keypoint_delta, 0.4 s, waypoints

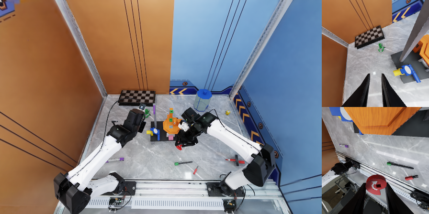R 103 714 320, -47 87 -14, 87 48 6, 40. L -141 647 446, -1 62 79, 92 32 -24, 25. Camera 897, -1 77 64, 100 1 0

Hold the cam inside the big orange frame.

R534459534498492528419454497 L555461442550443525535487515
